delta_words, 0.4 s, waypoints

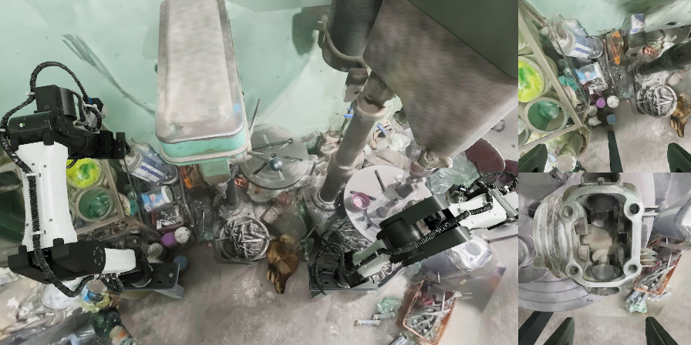R 547 811 275, 7 98 19, 94 0 -34, 56. L -400 618 424, 2 90 44, 100 -2 0, 94. Camera 914, 0 87 50, 100 -1 0

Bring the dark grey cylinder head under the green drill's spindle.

R left 4 down 9 tipaway 0 open 1
